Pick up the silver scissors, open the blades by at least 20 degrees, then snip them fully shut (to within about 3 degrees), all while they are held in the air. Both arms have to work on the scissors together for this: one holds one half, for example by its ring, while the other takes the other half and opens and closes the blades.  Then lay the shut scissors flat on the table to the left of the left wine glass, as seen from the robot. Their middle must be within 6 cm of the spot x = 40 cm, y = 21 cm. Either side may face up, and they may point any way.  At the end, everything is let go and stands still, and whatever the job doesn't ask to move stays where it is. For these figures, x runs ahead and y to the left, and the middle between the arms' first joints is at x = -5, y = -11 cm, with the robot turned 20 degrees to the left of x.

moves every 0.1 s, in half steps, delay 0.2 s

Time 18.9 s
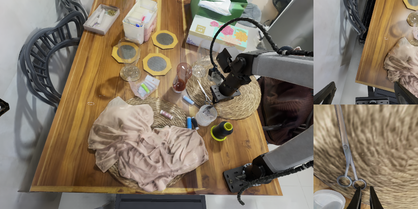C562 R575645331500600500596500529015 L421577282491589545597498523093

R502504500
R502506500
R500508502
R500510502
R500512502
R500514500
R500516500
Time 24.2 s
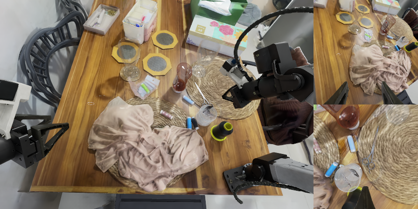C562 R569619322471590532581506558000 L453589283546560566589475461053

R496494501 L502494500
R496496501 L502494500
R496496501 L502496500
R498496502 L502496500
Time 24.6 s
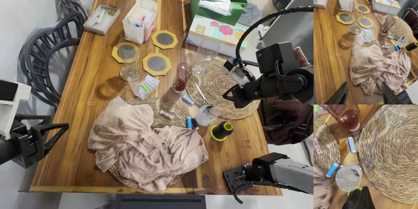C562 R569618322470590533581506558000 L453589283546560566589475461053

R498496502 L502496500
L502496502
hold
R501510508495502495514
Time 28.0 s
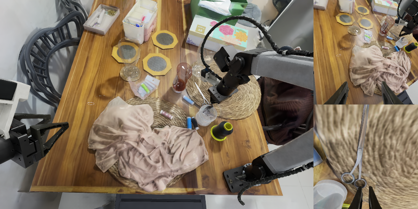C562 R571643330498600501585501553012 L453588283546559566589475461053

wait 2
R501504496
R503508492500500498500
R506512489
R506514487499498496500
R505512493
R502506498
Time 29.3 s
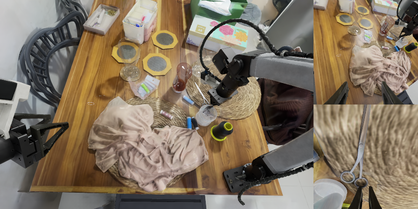C562 R571644328500600500585500553012 L453588283546559566589475461053

hold
hold
hold
hold
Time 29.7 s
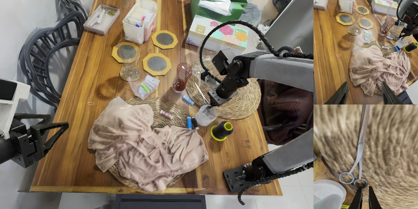C562 R572645328500600500585500553012 L453588283546559566589475461053

hold
R502500502
R504502503
R504506503
R504510503
R504512501
R504514503
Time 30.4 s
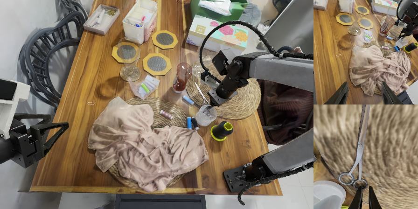C562 R572646328500600500585500553012 L453588283546559566589475461053

R504514503
R504516503
R504514501
R504512501
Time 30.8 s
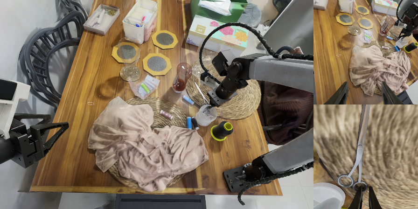C562 R572647328500600501585499553012 L453588283546559566589475461053

R504510501
R504508501
R504508501
R504508499
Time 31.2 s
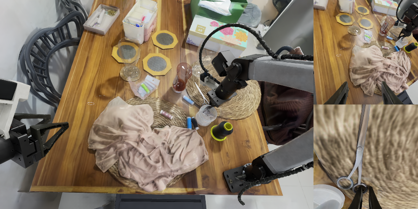C562 R572647328500600502585499553012 L453588283546559566589475461053

R504506501
R502504500
R502504498
R500504498
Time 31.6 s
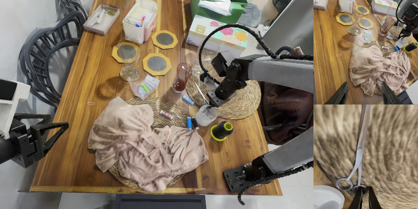C562 R572648328500600501585500553012 L453588283546559566589475461053

R500504500
hold
hold
hold
hold
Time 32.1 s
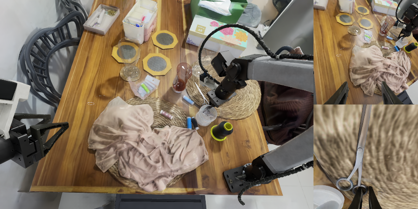C562 R572648328500600501584500554012 L453588283546559566589475461053

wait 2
R500504500500500500488
R500504498500500500488
R502504498500502500492
R500504498500502500493
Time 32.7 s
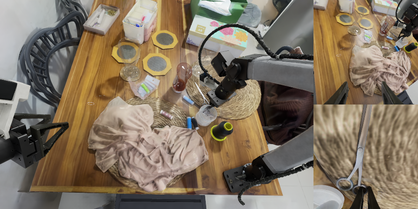C562 R572648328500600500584500554009 L453588283546559566589475461053

R500504498500500502493
R500504498
R500504498
R500504498
R500504498
R502504498
R502504498
R500504498
R500504498
R500504498
R500504498
R500504498
R500504498
R500496502504500501493 L506502499502504498500
R499486504506500501493 L512502500507506497500
R496472510512500504493 L522504499511512494500
R494456513517500507493 L530506501515518492500
R495438509525498510493 L538508500516522490493
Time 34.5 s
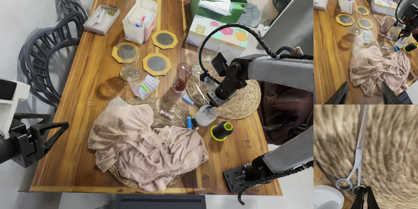C562 R572648328500600500584500553008 L453588283547558567588475460053

R495418503528494515493 L540506502518524491493
R493400495533488519493 L540506502520524491493
R490390488535482522493 L538504502520522491500
R486408484527482520493 L530502501517518493500
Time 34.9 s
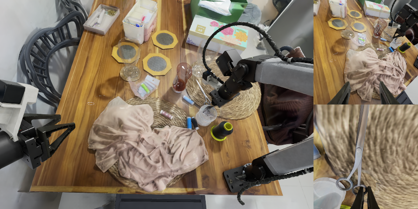C562 R572642328496600509584498554008 L458589283555552566583474451046

R477410476527478522493 L532500501519520493500
R472412471527472524493 L534502501519520493500
R476430474521478521493 L529504498515518494500
R468426475525474524493 L529502498515518492494
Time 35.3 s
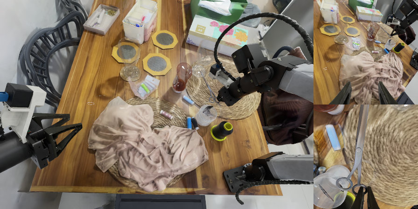C562 R571630326487596523579496561008 L462590284562545564578475443044

R458426473526470526493 L531502499517518493494
R448420468530464529493 L539506498520522491494
R438414468533460534493 L541506498520522489500
R430420467533458536493 L538502500522522489495
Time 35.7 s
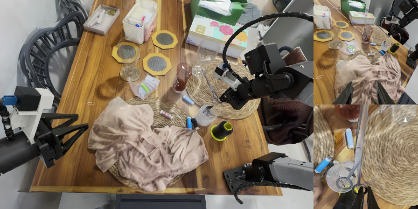C562 R569621322476592530572496569008 L466590284568539562572477435038

R426426468531456535493 L538500502522522489500
R419428471533456537493 L536498500522522489495
R415426473532456539493 L536498500522524489500
R413428472534456542493 L536500500520522489500
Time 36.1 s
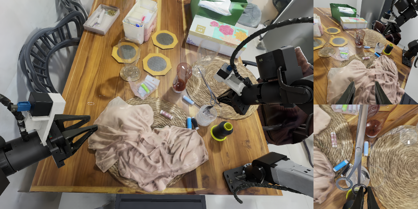C562 R561614317459584535559496581008 L472591284576531557564480426032

R411426474534456544493 L538502500520522489500
R407428473533456546493 L536504500520522489494
R405426475533456546493 L536502500522522489494
R403426473533456548493 L534500501522522489494
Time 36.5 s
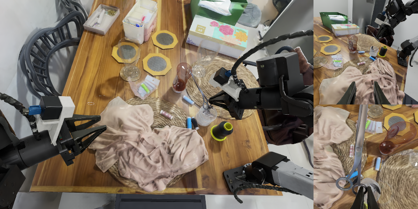C562 R551610312441574533543495590008 L477592284583522551555484418028

R405424475532456552493 L536500500522522489500
R405424475530456553493 L538498500522522489500
R405424475528456555493 L541498498522522491500
R403424473526456555493 L543496499522522491494
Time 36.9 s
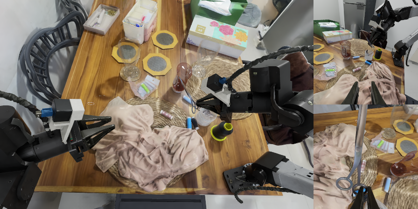C562 R539608308424560525526493596008 L483593285589513543545488411021

R403426471524456556493 L547496499522522491494
R405424471521456560493 L551498500522520491495
R409422472519456562493 L552498502520518491500
R415418473515458561493 L550494502517514493500
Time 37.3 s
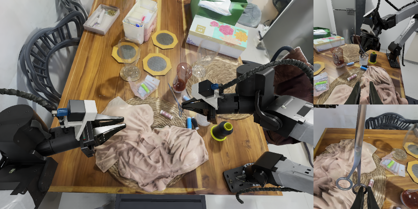C562 R526608305411544512509490599008 L490594285594506532533493406015

R423414472515460559493 L542492505515510494500
R442412473514466553493 L530492505513504496500
R452416472513472547493 L521492509509500497500
R462420474512476540493 L515492510507496497500
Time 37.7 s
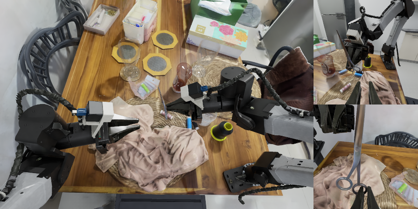C562 R514608303404526497494491599008 L499594285598502521521497402014

R466430474509478534494 L512492512506496499500
R471438477508482530494 L510494514504496499500
R475442480508484526494 L510494514
R477442480508486524494 L510496514
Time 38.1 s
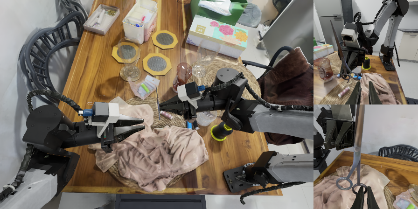C562 R508604301402514489487489599008 L501594285598501519519499402014

R476444482506486523494 L510496512
R476444484506486523494 L510496512
R480446487507488521494 L506496513
R486442488509490520494 L502498512
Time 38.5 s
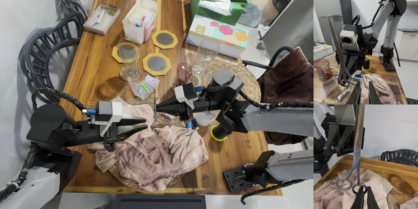C562 R506604300402509484483489598008 L503593285598500518518500402014

R489438490511492518494 L500498512
R491440491510492516494 L500498510
R491444491508494513494 L500498510
R491446491508494513494 L501498508
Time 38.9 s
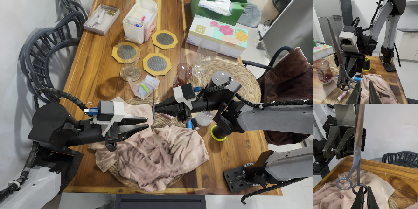C562 R505604299402506483482489598008 L503593285598500519519500402014

R493452491508494513494 L501498506
R499464494507496509494
R501476496505498507494
R500488498
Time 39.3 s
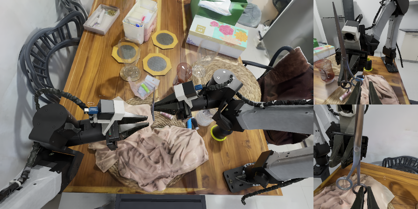C562 R503599299402502480480486597007 L503593287598500521521500402014

hold
hold
R500504502
R500504502
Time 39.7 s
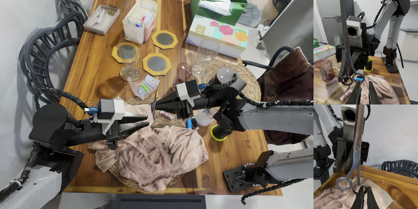C562 R504597298402500479480484597007 L504593287598500521521501402014

R500504502
R500504502
R500504502
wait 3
L502502500
L502504500
L506506503
L508508503
L507508505
L507508507
L507502507
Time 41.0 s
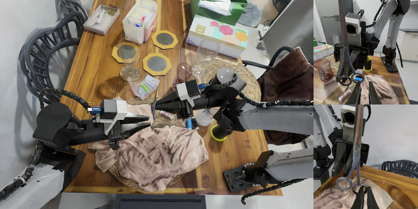C562 R504597298402500479480484597007 L505595287598500520520500402014

L509500505
L509496505
L509496507
L509498507
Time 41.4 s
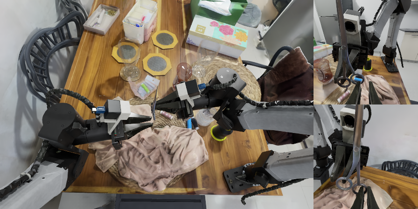C562 R503597298402500479480484597007 L506595287598500520520500402014

L509498507
L509500505
L510500504
L508500503
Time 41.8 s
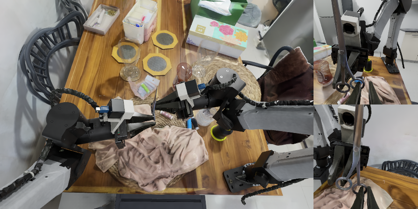C562 R503597298402500479480484597007 L508595288598500520520500402014

L506500503
L506500501
L506500501
L506500501
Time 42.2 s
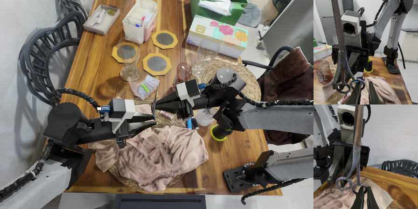C562 R504597298402500479480484597007 L508595288598500521521500402014

L504500501
L504500501
hold
L504498499
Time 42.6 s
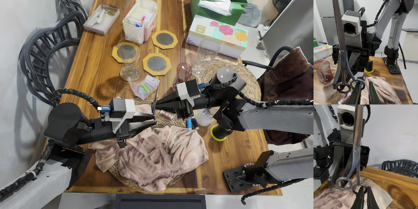C562 R504597299402500479480484597007 L508595289598500522522500402014

hold
R499500496 L502498498
R499500496
R499500496
R499500496 L504500499500502500486
R499500496 L504500499500502500486
L505500497500504500493
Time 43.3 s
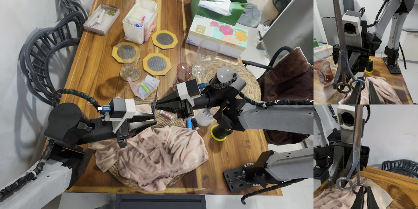C562 R504597299402500479480484597007 L508595289597500522522500403011

L505500495500504500494
L504496490490504498494
L504494484478504497494
L505492479466504495494
R497500495 L506490475459504494494
R497500495 L506488473453504493494
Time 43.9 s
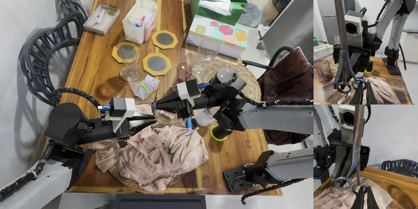C562 R504597299402500479480484597007 L509595289597500522522496403007

R497502495 L506488473451502490494
R497502493 L506486473451502490494
R497504493 L506486473451502490494
R497504493 L504486474455502491494
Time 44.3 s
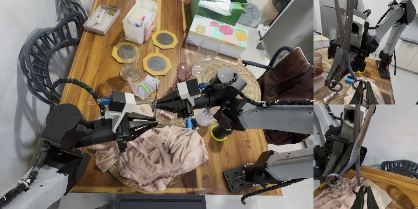C562 R504597299402500480480483597007 L509593286598501522521475405007

R497504493 L504488476461502492494
R497504493 L503492482472502496494
R497504493 L502496486484502498494
R497504493 L502498490490502498494
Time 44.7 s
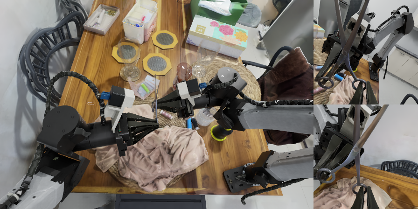C562 R504597299402500480480483597007 L510591284598502522520456413007

R497504493 L502500490494502499494
R497504495 L502500490
R497502495 L501500492
R497504493 L501500492
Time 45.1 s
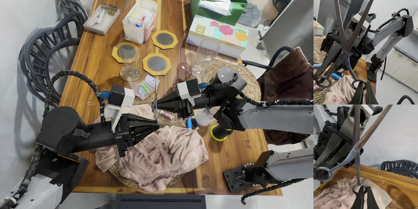C562 R504597299402500480480483597007 L510590283598502522520452415007

R497504493 L501500492
R497502495 L501500492
R497502495 L501500492
R497502493 L501500492
R497502493 L501500492
R497502495 L501500492
R497502495 L501506496510502502494
R497502493 L500510500521502505494
R497502495 L499516506535502508494
R497504495 L496518510545502509494
R495504493 L496520514551502510494
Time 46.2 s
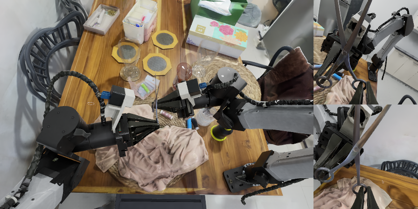C562 R504597299402500480480483597007 L510591284598502522520456413007

R495502493 L494518513553502510494
R495502493 L495514507541502508494
R495502493 L497510508537502508494
R495502493 L497510508535502508494
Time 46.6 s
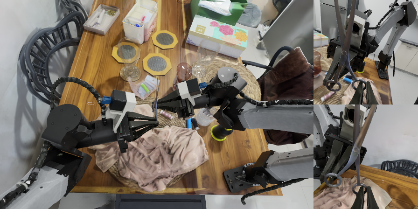C562 R504597299402500480480484597007 L509593286598501522522477405007

R495502493 L495510509535502508494
R495502495 L494508511537502508494
R495500495 L494506513537504508494
R495500495 L497504508527504506494
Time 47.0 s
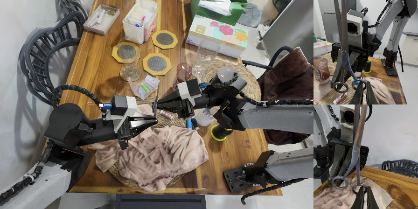C562 R504597299402500479479484596007 L509595288597501523523494403007

R495500495 L497502504518504503494
R495500493 L498502498512502502494
R495500493 L498500500510502502494
R495500491 L498500498508502501494
